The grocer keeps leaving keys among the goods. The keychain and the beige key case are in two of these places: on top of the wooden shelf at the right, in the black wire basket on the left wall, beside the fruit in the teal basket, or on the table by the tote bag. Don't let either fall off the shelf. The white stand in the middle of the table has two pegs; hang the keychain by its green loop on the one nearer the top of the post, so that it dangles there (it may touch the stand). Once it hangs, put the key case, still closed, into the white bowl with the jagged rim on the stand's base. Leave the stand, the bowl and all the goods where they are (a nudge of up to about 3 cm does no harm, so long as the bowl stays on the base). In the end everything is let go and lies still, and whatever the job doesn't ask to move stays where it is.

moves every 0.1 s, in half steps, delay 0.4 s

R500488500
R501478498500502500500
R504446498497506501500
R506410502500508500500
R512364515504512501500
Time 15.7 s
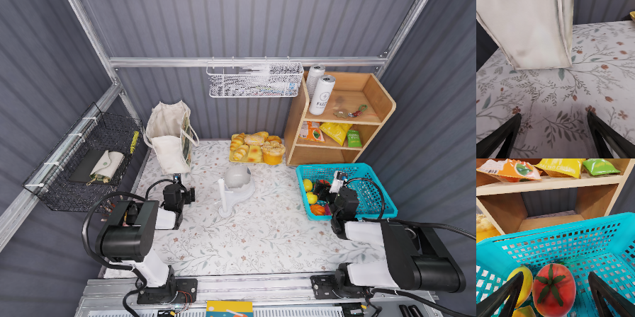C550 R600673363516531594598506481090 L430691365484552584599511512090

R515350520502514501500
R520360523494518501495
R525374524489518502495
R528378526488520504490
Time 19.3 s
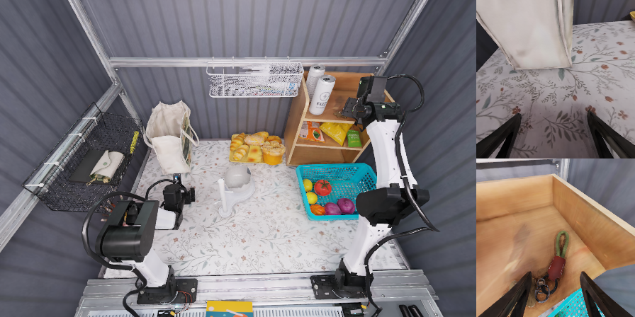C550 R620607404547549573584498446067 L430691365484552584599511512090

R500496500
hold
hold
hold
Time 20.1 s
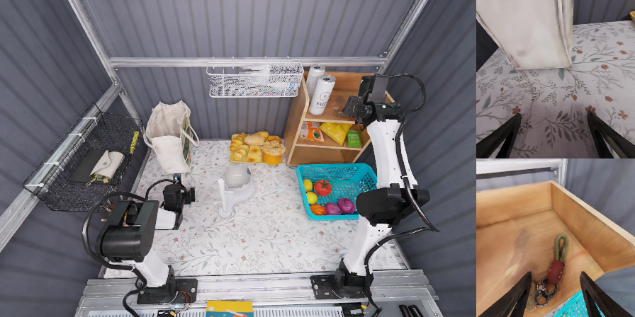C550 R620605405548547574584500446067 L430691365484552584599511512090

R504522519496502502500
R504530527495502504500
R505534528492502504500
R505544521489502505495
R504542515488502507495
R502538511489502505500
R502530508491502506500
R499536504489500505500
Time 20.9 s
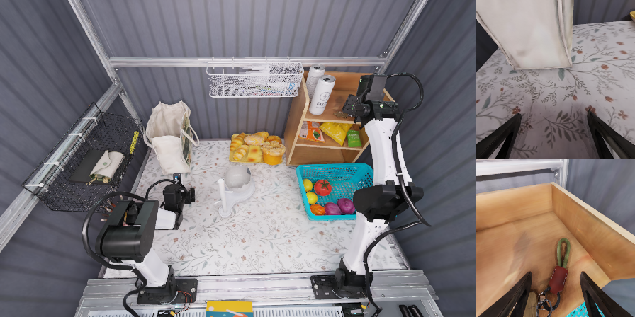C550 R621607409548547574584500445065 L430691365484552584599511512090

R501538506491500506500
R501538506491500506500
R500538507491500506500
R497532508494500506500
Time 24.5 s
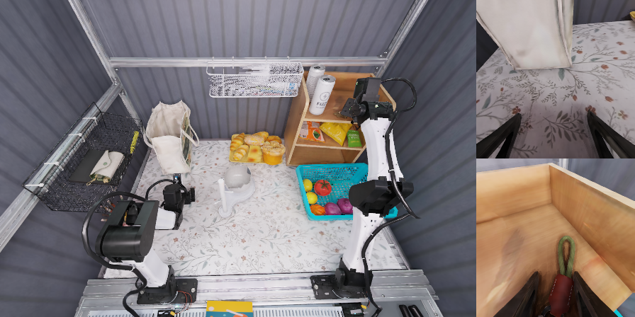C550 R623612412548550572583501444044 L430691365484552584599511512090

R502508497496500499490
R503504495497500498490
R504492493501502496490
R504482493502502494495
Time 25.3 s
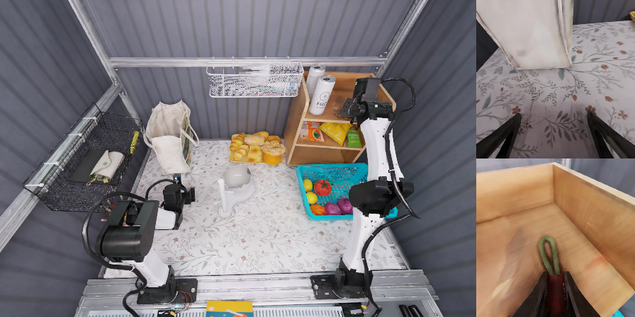C550 R622612412547551573584501445025 L430691365484552584599511512090

R507442490516502491500
R507442490517502492500
R506442492516502494500
R506442492516502494500
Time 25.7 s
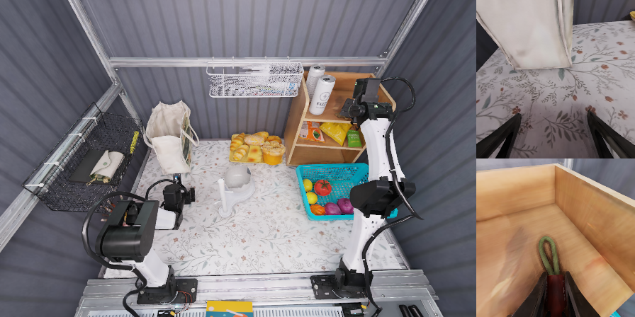C550 R622612412547550573585499447025 L430691365484552584599511512090

R506442492516504494500
R506442492516504494500
R506444492516504494500
R507444493517504497500
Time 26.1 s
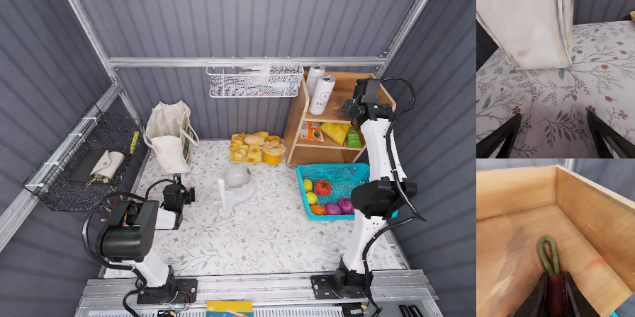C550 R622612412547550573585498447025 L430691365484552584599511512090

R506446494517502497500
R503448495516502498500
R499452497517500499500
R498456499517500499500
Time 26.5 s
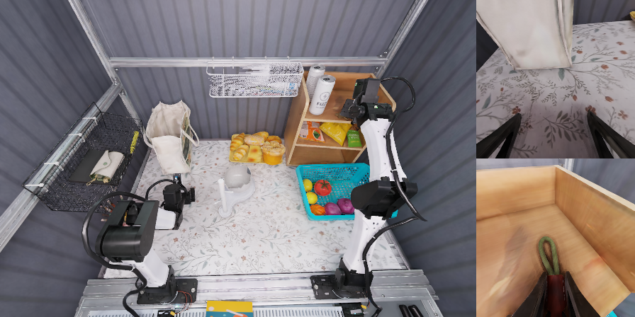C550 R622612412548549572584496447025 L430691365484552584599511512090

R499470502512500501500
R500488507507500500500
R501506510
R499514512
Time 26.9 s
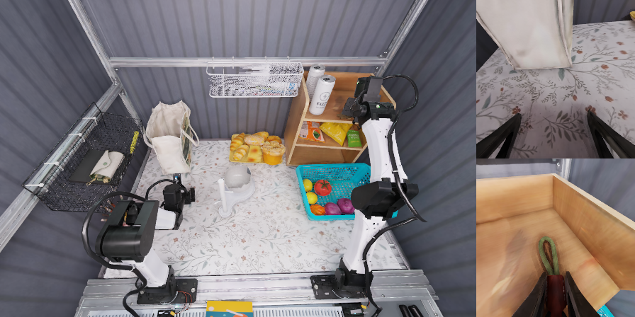C550 R623607410549546574584497446025 L430691365484552584599511512090

R499516509
R499518509
R500518507
R500520507
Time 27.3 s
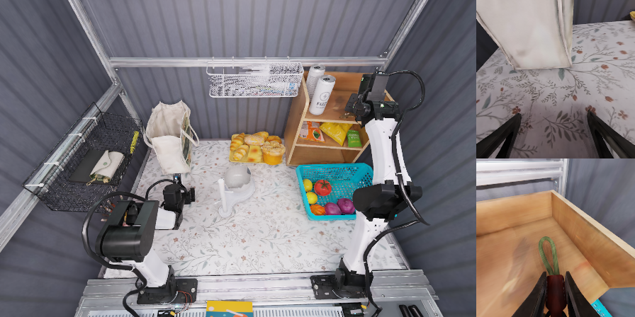C550 R623603410550542576584499446025 L430691365484552584599511512090

R500520507
R500518507
R500518507
R501516506
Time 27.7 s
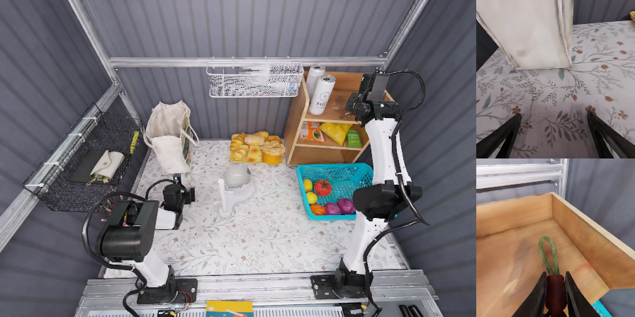C550 R623603410550542576584500446025 L430691365484552584599511512090

R499508502
hold
hold
hold
R499490497503498499500 L501492498
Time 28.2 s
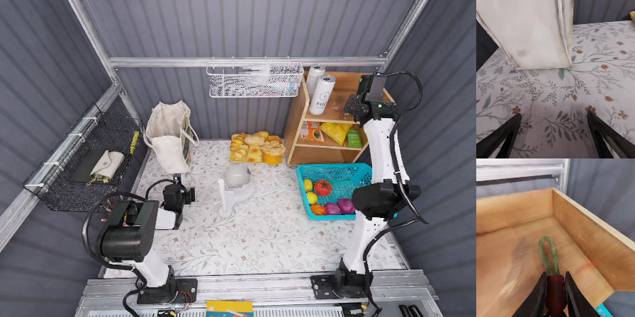C550 R623605411549543575584499446025 L430691365484552584599511512090

R499482497506496499500 L501484498
R494456491513488494500 L502468497
R488424485524482490500 L503450495499500502500
R481378463536474486500 L505430496499500502495
R475330447547470483500 L507422497499500502495
R478340454545476487500 L504442501499500502494
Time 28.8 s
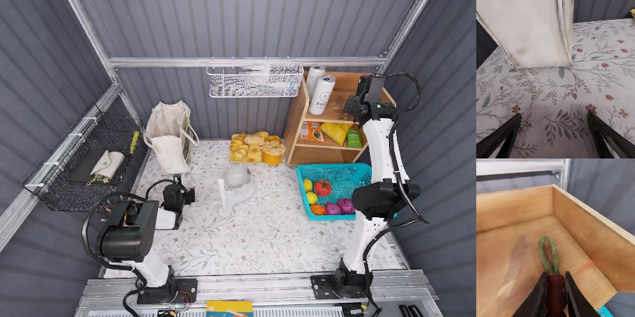C550 R623608412549544575584498446025 L430691364484553583599511512090

R465346441544472491500 L503438495496500502500
R452376427537466496500 L505432489491500503500
R440412417528462502500 L507416490493500503500
R436416412527460506500 L506410494
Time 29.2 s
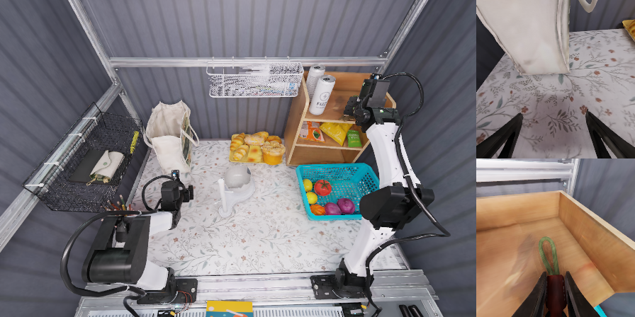C550 R620598408543534584589498455025 L431680364485551585599510511084

R435420413526462508500 L503430488492498504500
R433434414524462511500 L502444482488498504495
R430448417521462512500 L501438484489498505495
R428460418519462515500 L498430484493500503500
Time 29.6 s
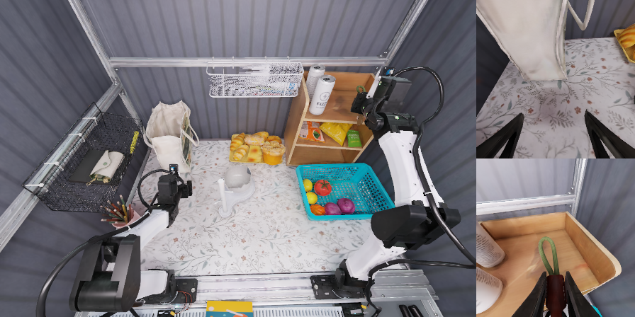C550 R614590398530526592595503468025 L432668363485552584599511510083

R425466421519464515500 L497426483495500504500
R420472425519466515500 L496426481495500504500
R418476425517466514500 L499426480495500504500
R413484429517466514500 L497426479495500504500
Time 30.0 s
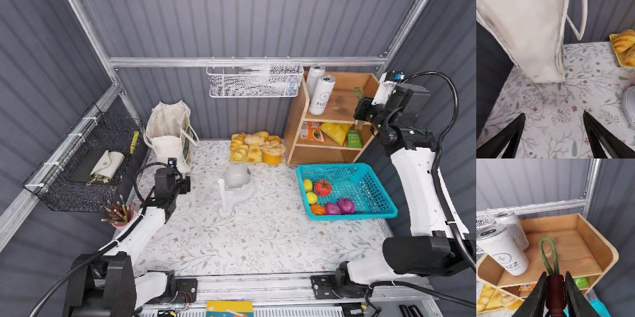C550 R605587386514523596598509484025 L433660361485556582599512510078

R411488431517468514500 L494428477494500506500
R412492434517470514500 L492428476494502506500
R434482451517478511500 L492444480495502504500
R439482452517478511500 L493444478495502504500
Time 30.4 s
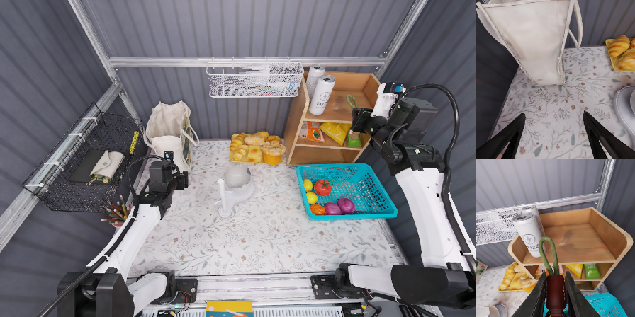C550 R595589376499521598599516497025 L433650360485557581599513509078

R438486449515478513500 L494442477495502504500
R426498438514474514500 L492430476
R439486447515478513500 L493438481
R441484448515480513500 L493438478498502503500
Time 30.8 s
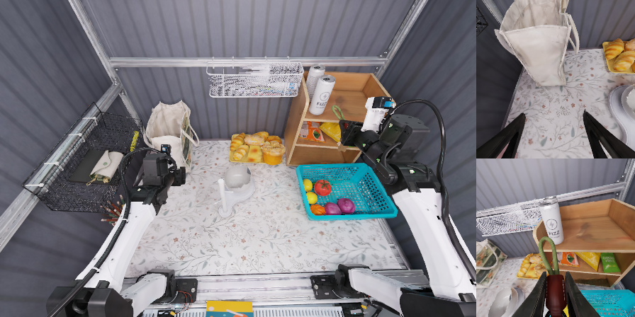C550 R585593369488518598598520508025 L433643358485559579599515508078

R438488449515478513500 L492440476
R428500439514476514500 L491428474496502502500
R449492451514482512500 L492444480
R450488452515484513500 L493450478494502501500
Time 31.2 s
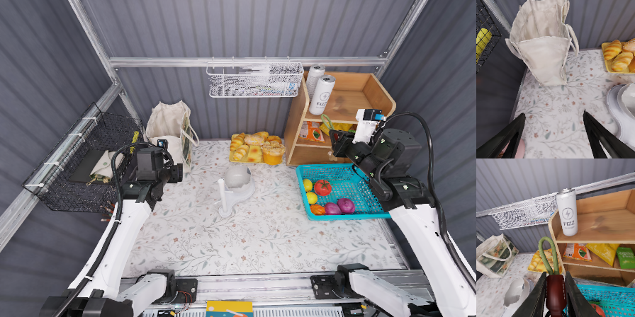C550 R576597362478516596595524518025 L432636356484561578598516507078

R449488451515484513500 L494454477492504502500
R435502442513480513500 L492444476491504503500
R454492454513484513500 L493452481495504504500
R459492458513488513500 L495458479493504503500
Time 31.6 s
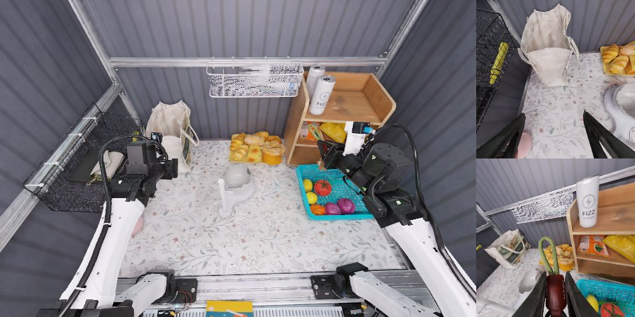C550 R566601355467513593592528529025 L431626354484561578598517507078

R454498457514488514500 L491462477492504502500
R441510448512484515500 L488448478492502502500
R459498461510488514500 L491456482494502501500
R465496467512492515500 L489460481493504503500
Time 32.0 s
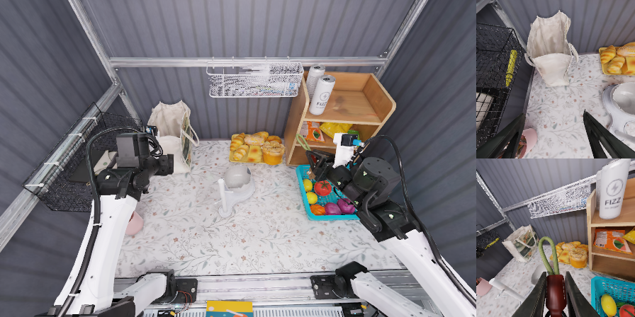C550 R556606348457510590587530538025 L430618352484562577598518506078

R462500467513492516500 L484468477489504502500
R449516458513488516500 L478458478489504502500
R463504468512492515500 L486466481493504503500
R468498472513494516500 L482472481492506502500
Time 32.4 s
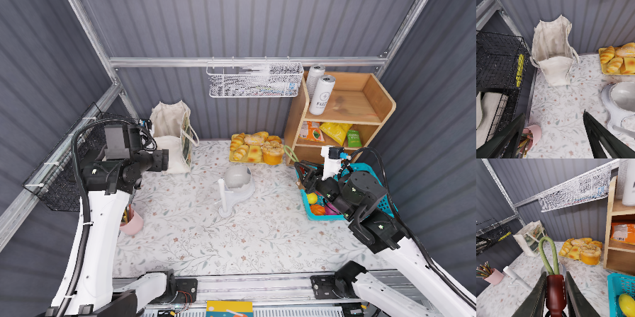C550 R547611342449509586583532546025 L428611350484563576598519505078

R463496468514494519500 L475480481489506502500
R451510462512490518500 L463472483489506502500
R464502471510492517500 L477478484493506503500
R465502477510494517500 L478482483492508502500
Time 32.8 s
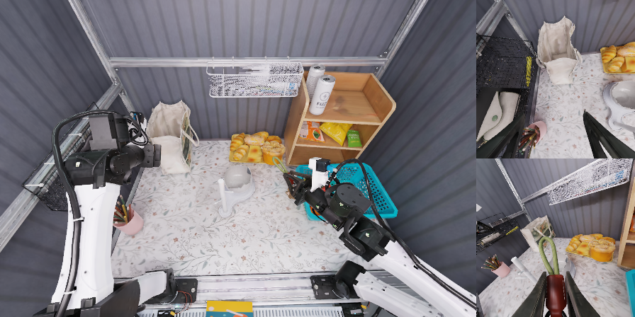C550 R538619337443507582579534552025 L425606348483565574598520504078

R461504476511494519500 L473486482492510502500
R447518467509488518500 L460478485492508502500
R462508474508492517500 L475486488492508502500
R464502478509494518500 L473492489492510502500
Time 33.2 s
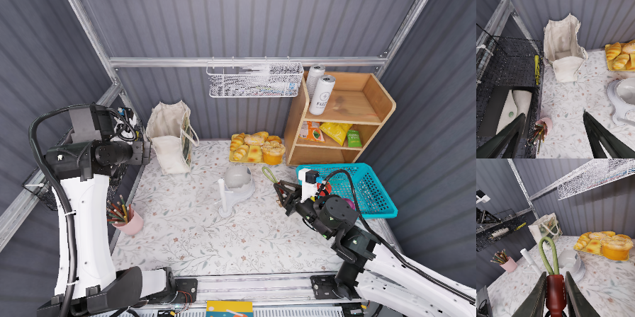C550 R531625332438504578574535557025 L419602347483568571598521504078

R458498477512494522500 L469496489492510502500
R450508474510490521500 L457494488492508502500
R451514484508492517500 L458498491493510500500
R461498493508496520500 L467504492493512500500
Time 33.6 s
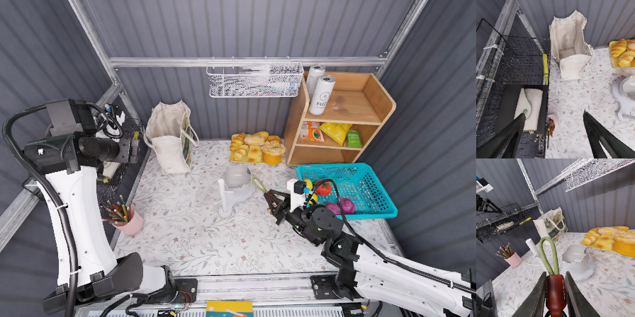C550 R522633327433502575570535562025 L412599346482570569597522502078

R466488497510498521500 L474506492496510499500
R479480496508498520500 L489504495497510501500
R484480499507498519500 L493498496498510499500
R486478503506500516500 L492498497500508500500
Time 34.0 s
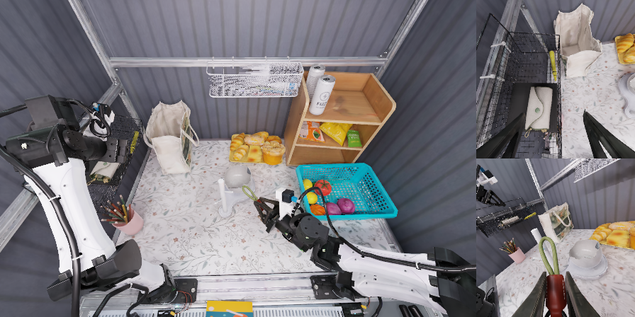C550 R513642324430501571567536565025 L402599345481572567597523502078

R484486502506500513500 L488500497498506499500
R484488502504498512500 L491502496
R486482500504498512500 L494500498
R488476499506498513500 L497498498
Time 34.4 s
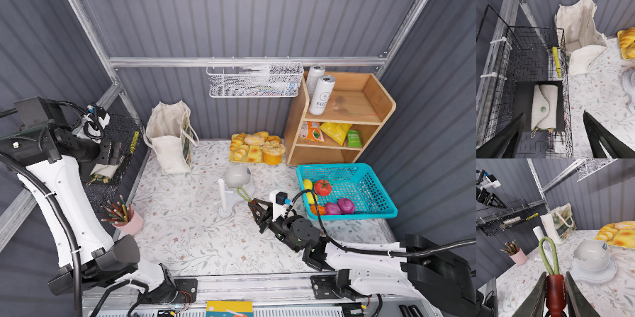C550 R510644325430497571565537566025 L399600345483573566597524499078

R488476499504498512500 L497496498
R486478500505498511500 L492496497
R486478500505498511500 L491498499
R487476501505498511500 L496498499
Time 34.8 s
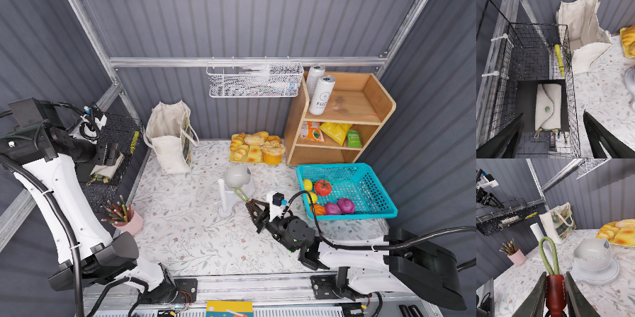C550 R508647326430498571566537566025 L397602345483574565597524498078

R490470501504498512500 L502496501
R491464499504498512500 L504494501
R491464499505498511500 L504494501
R491466499505498511500 L504494501
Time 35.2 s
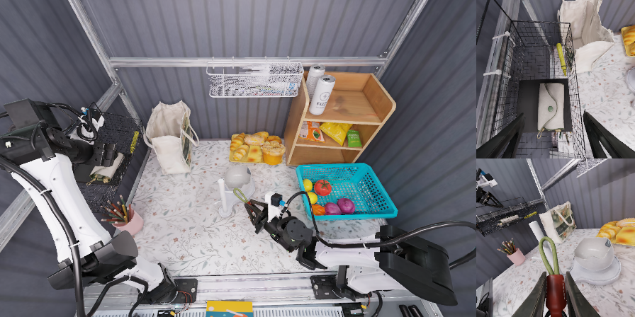C550 R507649326430498571566537566025 L395602345483574565597524498078

R491466499505498511500 L504494501
R494470498503498509500 L503494499
R497480498503498507500 L503496499
R499490497
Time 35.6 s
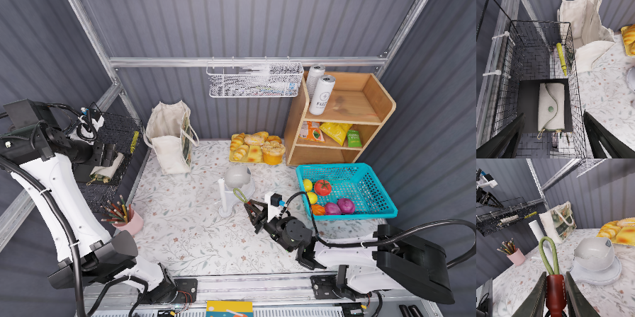C550 R507648326430497571565537566025 L395602345484574565597524497078

R499494497
R499496497
hold
hold
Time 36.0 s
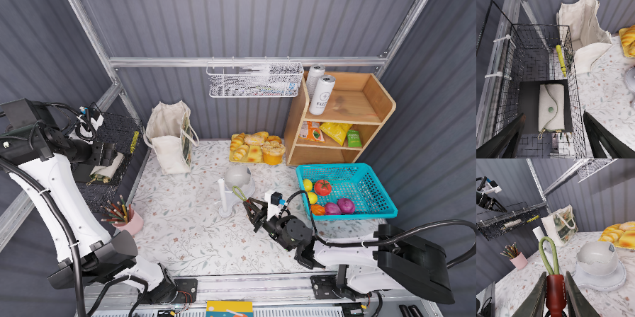C550 R506645326430493571564538567025 L395601345485574566597524497078

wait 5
R497500498 L496504499498500499500
R495500497 L491508499497500498500
R491500499 L483520496493498493495
R488502499 L477530494491496489495
R488504504 L474538495488496485495
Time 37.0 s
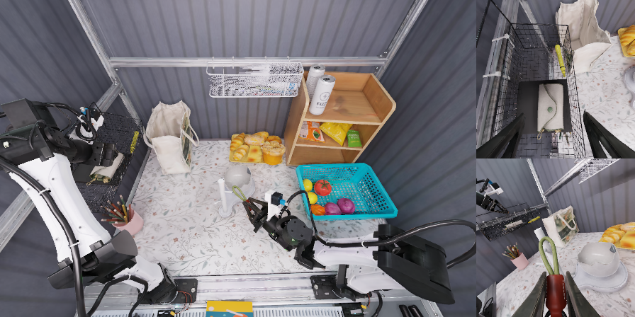C550 R506644326429493570563539567025 L395601345485574566597523496078

R489510505498500499500 L476540496488498485500
R491518511 L483538496492500490500
R491522511 L489536498496500492500
R488522511 L496536499
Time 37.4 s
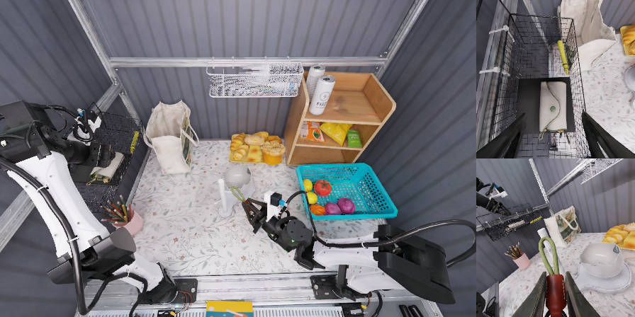C550 R504643324428491569561539569025 L391605344486577562598519498073

R487524513 L497528501
R487522513 L497514501507502504500
R487520513 L498504499508502506500
R488522511 L497500501508502506500
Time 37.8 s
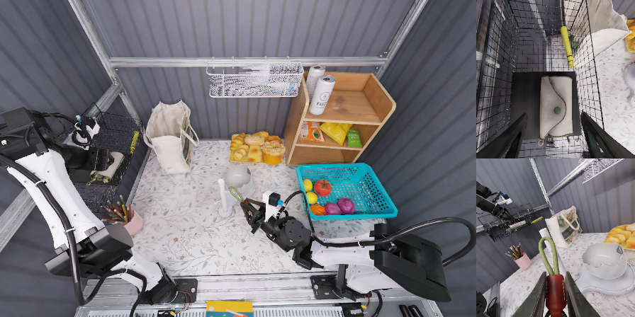C550 R503644325428492569561539569025 L388613344491582557599512498072

R488524511 L497504501507500504500
R490522508 L500502500507500504500
R493522507 L501502498507500504500
R493522507 L501500498507500504500
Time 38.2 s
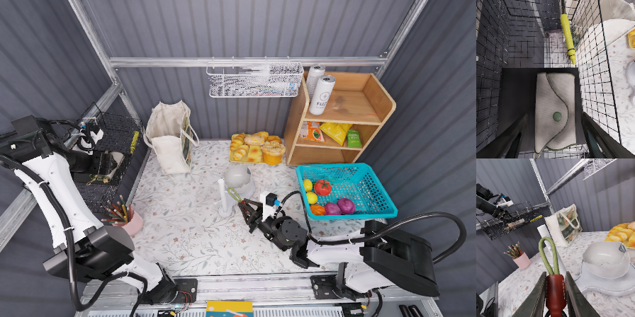C550 R501646326428492569561539569025 L388617344491582557599512498072

R494524508 L502498497505500503500
R494526508 L501498498505500503500
R496524507 L502498497
R498520506 L503498495
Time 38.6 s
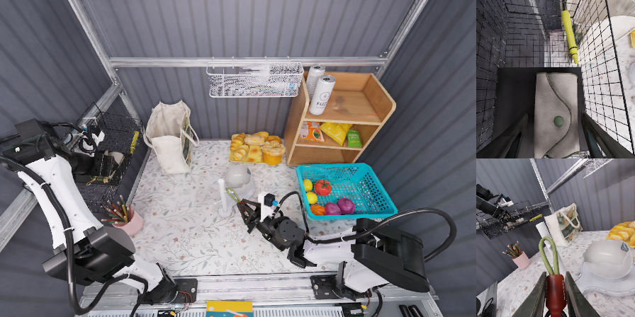C550 R500648326428491569561539569025 L387619345491581557599512498072

R498518506 L503496495
R498516506 L503492495
R498518506 L503492495
R498518506 L503492495
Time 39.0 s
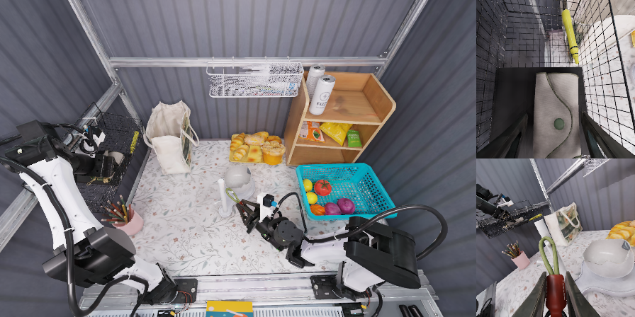C550 R500649326428491569561539569025 L387620345491581558599512498072

R498518506 L503492495
R499516504 L503492495
R499510504 L502494497
R501506503
